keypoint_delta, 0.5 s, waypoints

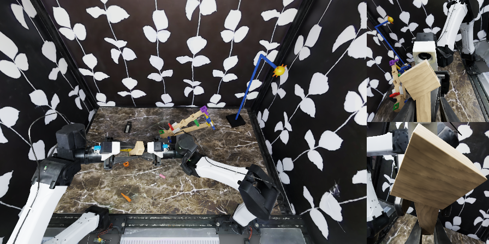R -169 544 298, -97 -19 -16, -9 -33 94, 15. L -164 507 282, 96 21 19, 10 36 -93, 33. Camera 892, 1 77 64, 100 -1 0

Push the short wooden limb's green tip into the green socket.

R500500500499495514501505486 L477501488501501486504499495
